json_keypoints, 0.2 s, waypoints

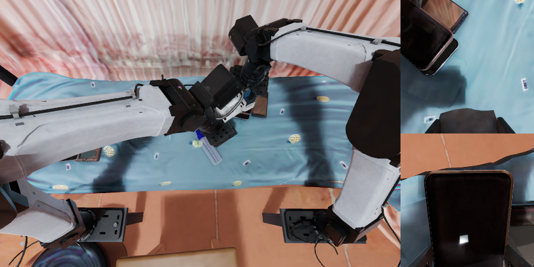R 409 -133 46, 19 -2 -98, -24 -97 -3, 75. L 254 -56 85, 21 -43 -88, -89 -46 1, 59. Camera 42 8 559, 38 1 -93, 1 -100 0
{"right": {"points": [385.7, -130.6, 164.0, 419.8, -86.9, 47.4, 397.3, -179.2, 45.0]}, "left": {"points": [228.9, -3.6, 190.2, 219.2, -73.7, 85.5, 289.4, -37.3, 84.6]}}

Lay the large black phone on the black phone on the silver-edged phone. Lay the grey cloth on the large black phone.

{"right": {"points": [387.9, -128.9, 145.2, 419.6, -95.3, 27.0, 398.7, -175.6, 27.6]}, "left": {"points": [229.2, -5.5, 190.9, 220.8, -74.5, 86.1, 287.7, -40.1, 85.1]}}
